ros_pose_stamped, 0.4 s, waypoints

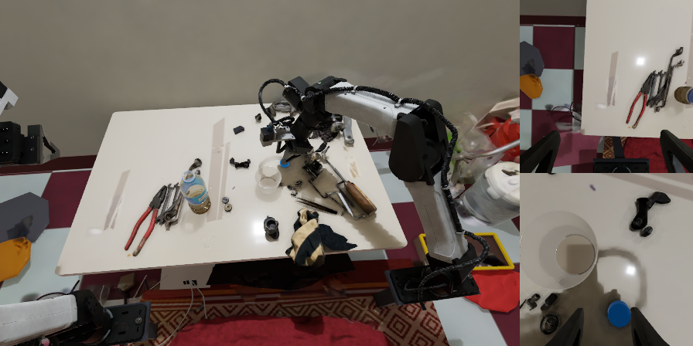R 391 -83 69, -11 46 -88, 98 19 -3, 42. L 272 445 307, 45 -1 -89, 0 -100 1, 94. Camera -77 43 691, 55 -7 -83, -12 -99 0
right_pose: {position: {x: 0.3912, y: -0.0828, z: 0.0689}, orientation: {x: -0.621, y: -0.745, z: -0.144, w: 0.196}}
right_gripper: {position: 0.0420}
left_pose: {position: {x: 0.2725, y: 0.4454, z: 0.3069}, orientation: {x: 0.973, y: -0.001, z: 0.232, w: 0.003}}
left_gripper: {position: 0.0940}

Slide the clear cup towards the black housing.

right_pose: {position: {x: 0.4124, y: -0.0984, z: 0.0360}, orientation: {x: -0.649, y: -0.748, z: -0.093, w: 0.106}}
right_gripper: {position: 0.0457}
